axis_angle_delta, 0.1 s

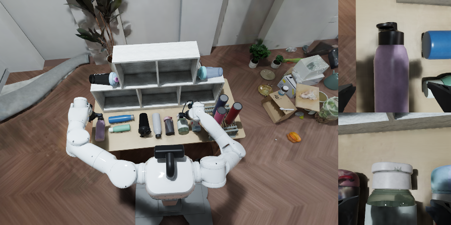R 478 -137 121, 38 23 -90, 8 -97 -22, 79. L 463 530 128, 12 -2 -99, 10 -99 3, 79. Camera -185 7 1361, 50 -2 -87, -3 -100 0

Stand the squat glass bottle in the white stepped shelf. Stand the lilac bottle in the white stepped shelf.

right position: 1.4 1.3 -2.8; rotation: -1.00 0.04 -0.02 5.2
left position: -0.7 -0.3 -3.8; rotation: 0.50 0.87 0.00 4.0
